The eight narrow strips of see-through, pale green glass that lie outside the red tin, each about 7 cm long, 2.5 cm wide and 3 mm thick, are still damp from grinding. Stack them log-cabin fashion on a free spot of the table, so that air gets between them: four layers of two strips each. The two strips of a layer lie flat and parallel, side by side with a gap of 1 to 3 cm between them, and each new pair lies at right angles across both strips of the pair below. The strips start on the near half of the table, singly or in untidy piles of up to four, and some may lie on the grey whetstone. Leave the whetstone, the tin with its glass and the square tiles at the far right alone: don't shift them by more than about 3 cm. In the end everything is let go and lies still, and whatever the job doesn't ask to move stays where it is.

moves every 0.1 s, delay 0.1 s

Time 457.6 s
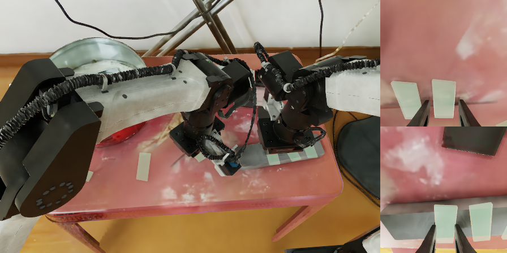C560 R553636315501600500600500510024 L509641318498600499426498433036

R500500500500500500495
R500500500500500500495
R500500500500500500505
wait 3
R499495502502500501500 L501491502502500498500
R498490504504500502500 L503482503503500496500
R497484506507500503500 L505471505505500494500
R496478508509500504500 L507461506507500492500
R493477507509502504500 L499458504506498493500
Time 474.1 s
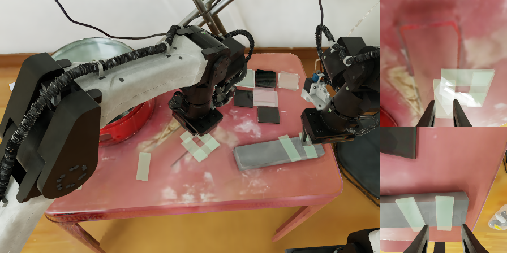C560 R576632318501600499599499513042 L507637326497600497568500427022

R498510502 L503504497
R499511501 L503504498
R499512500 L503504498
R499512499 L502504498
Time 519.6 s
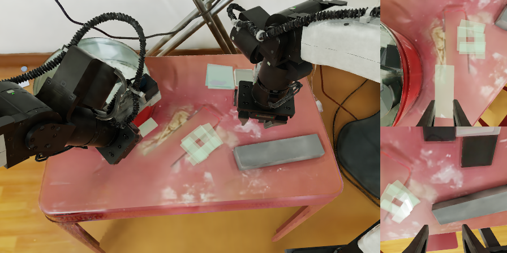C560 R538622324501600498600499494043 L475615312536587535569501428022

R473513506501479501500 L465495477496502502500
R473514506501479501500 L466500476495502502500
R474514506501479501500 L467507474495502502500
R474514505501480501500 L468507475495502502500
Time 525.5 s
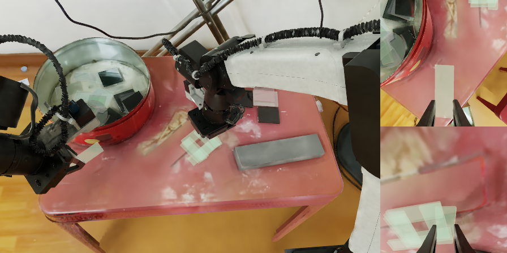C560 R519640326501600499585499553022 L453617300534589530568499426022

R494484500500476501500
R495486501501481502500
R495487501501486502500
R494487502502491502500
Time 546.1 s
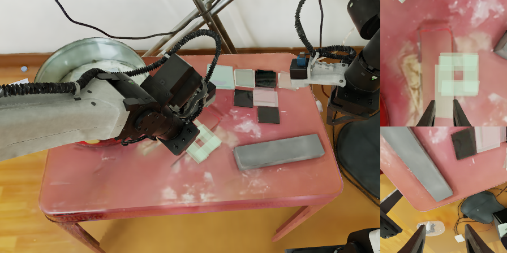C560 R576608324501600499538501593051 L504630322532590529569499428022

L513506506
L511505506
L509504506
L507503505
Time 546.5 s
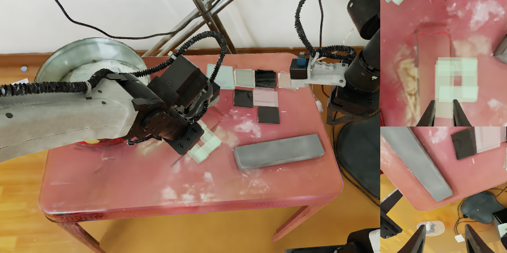C560 R576608324501600499538501593051 L506631323532590529569499428022

L507502504
L507502504
L506502504
L505502503
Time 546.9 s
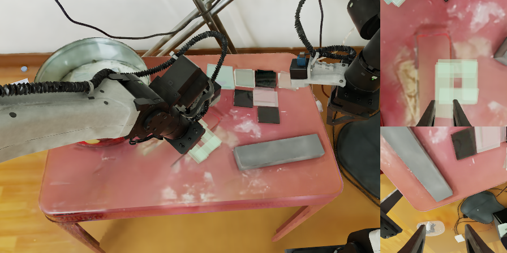C560 R576608324501600499538501593051 L507631323532590529569499428022

L503501502
hold
hold
hold
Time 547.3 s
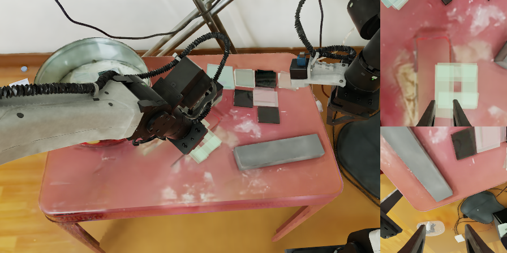C560 R576608324501600499538501593051 L507632324532590531570500428022

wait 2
L499506499
L499510499
L499514499
L498515498
L496516496
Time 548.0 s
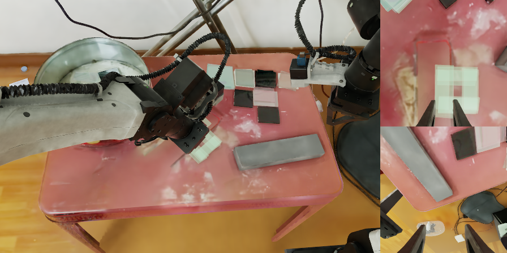C560 R576608324501600499538501593051 L509633325533589532570500428022

L494517495
L493518494
L493518493
L493516493
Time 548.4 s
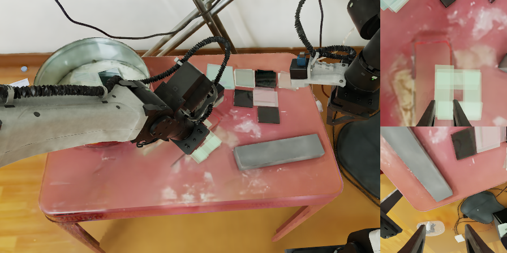C560 R576608324501600499538501593051 L509635325533589532570500428022

L493512494
L493510494
L493510494
L493510493
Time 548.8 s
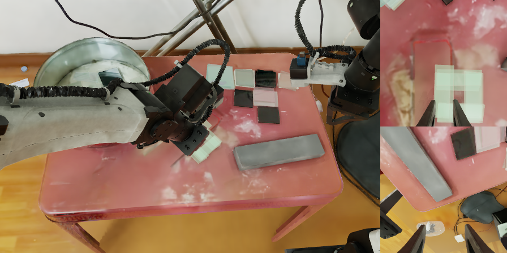C560 R576608324501600499538500593051 L509636325534588532570500428022

L493510493
L494509494
L496505496
L498503498
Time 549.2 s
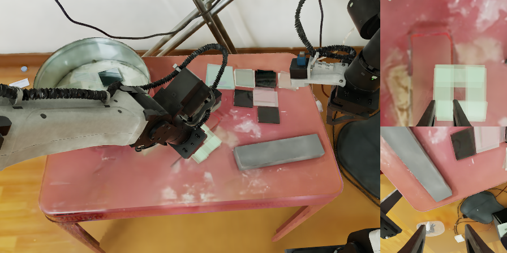C560 R576608324501600499538500593051 L507638324532589531570500428022

hold
hold
hold
L500500500500500500514
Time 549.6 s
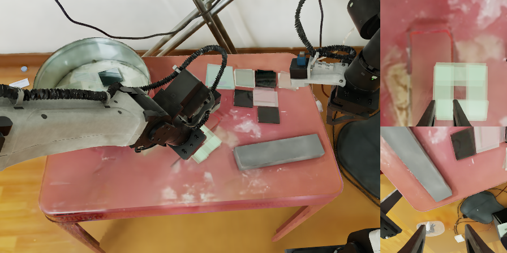C560 R576608324501600499538500593051 L507638324532590531570500428022

L500500500500500500511
L500500500500500500507
hold
hold
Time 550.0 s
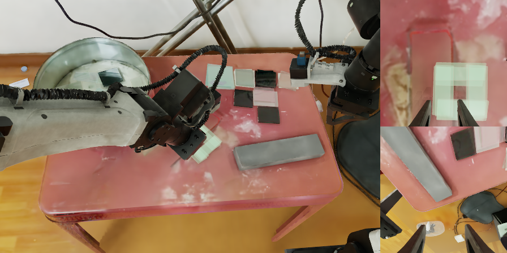C560 R576608324501600499538500593051 L507638324532590531570500428033

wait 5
L501491501502500498500
L503482503503500497500
L504471504505500495500
L506460506507500493500
L499449505506500494500
L492442503504500496500
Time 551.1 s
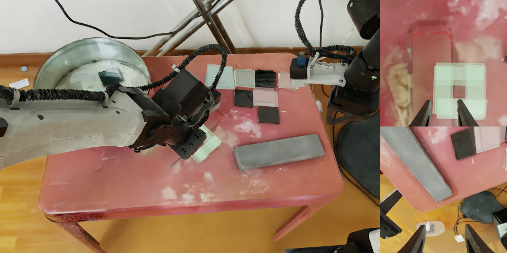C560 R576608324501600499538500593051 L508635324534588533570500428033

L477446499499500501500
L466453496495501505500
L470464498496501505500
L465469494494501506518
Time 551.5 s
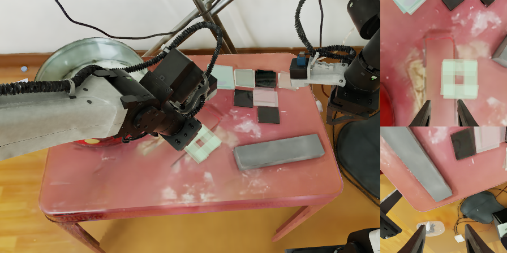C560 R576608324501600499538500593051 L501625324531590532571501430033

L463471490493503506518
L462469491493503506510
L459464492493502506500
L458462490492503506500
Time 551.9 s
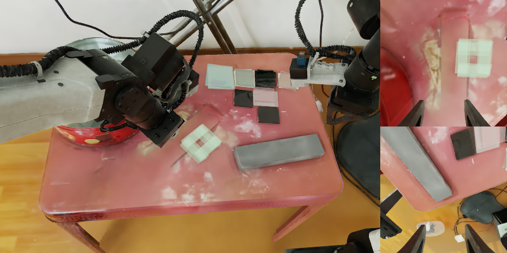C560 R576608324501600499538500593051 L490622323522594525572502430050

L460465488492503505500
L457467485491503506500
L455469483490503507500
L460470484490504506500
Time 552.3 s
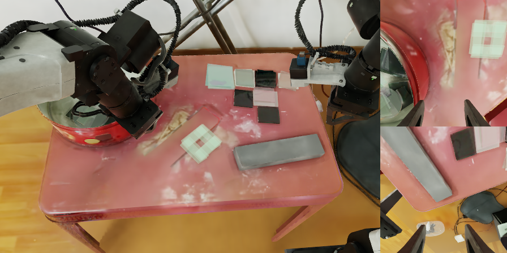C560 R576608324501600499538500593051 L479616322515597518572502430050

L457472483490504506500
L457473482490504506500
L458475481490503506500
L463476482492503505500
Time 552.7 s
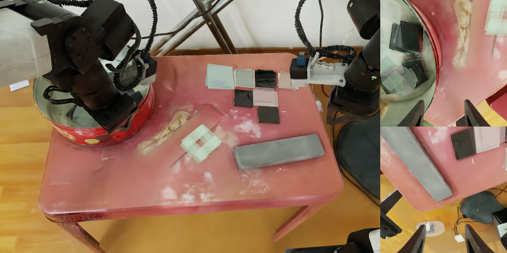C560 R576608324501600499538500593051 L466614321507599509571501430050

L469477483493503505500
L473479485495503504500
L476479487496503503500
L479480489497502503500
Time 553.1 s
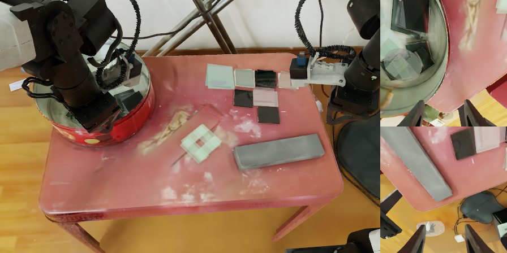C560 R576608324501600499538500593051 L460613319503600502571499429050

L481481490497502503500
L482481490498502502500
L482483491498501502500
L481484490498501503500
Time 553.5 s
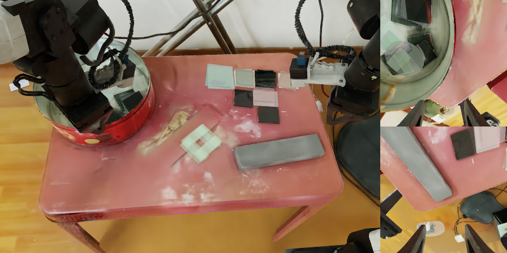C560 R576608324501600499538500593051 L457612318502600500570499429050

L483484490498501503500
L486484490498501502500
L488484490
L490484491
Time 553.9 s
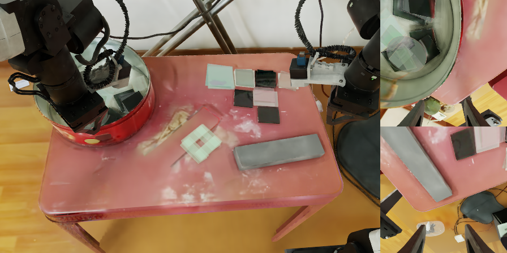C560 R576608324501600499538500593051 L455612318500600499570499429050

L491484491
L491484491
L492485492
L494488494
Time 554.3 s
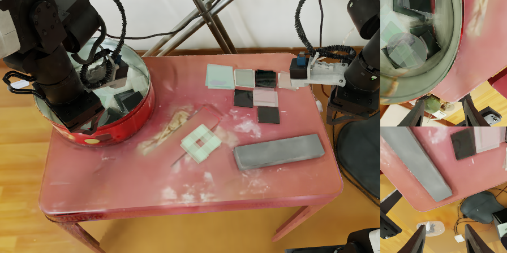C560 R576608324501600499538500593051 L453610317500600499570499429050

L497494495
L499500497
L500502499
L500502500
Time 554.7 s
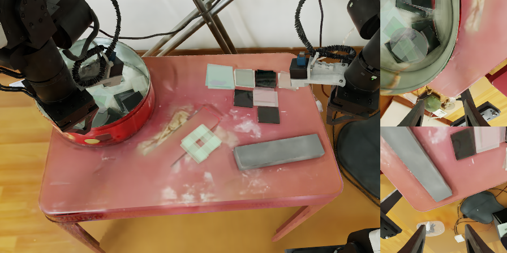C560 R576608324501600499538500593051 L453608316500600498570499428050

L500502501
L501502501
L501502501
L500502501
L500502501
L500502501
L500502501
L500502501
L501502501
L500502501
L500502501
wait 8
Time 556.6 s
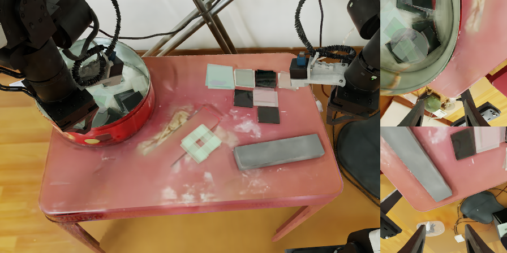C560 R576608324501600499538500593051 L453608316500600499570499428050

hold
hold
hold
hold
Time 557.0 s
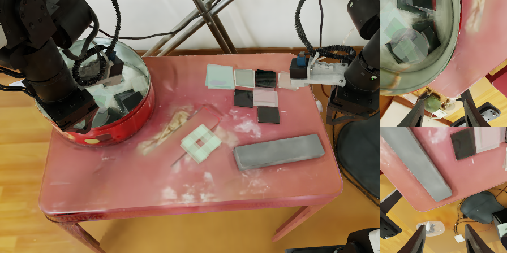C560 R576608324501600499538500593051 L453608316500600499570499428050

hold
hold
hold
hold
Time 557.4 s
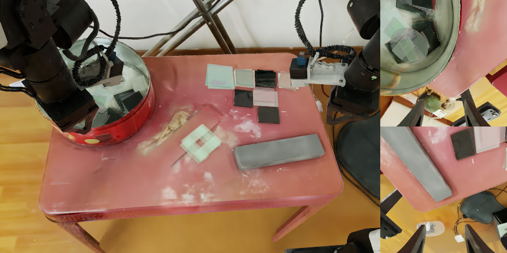C560 R576608324501600499538500593051 L453608316500600499570499428050

done
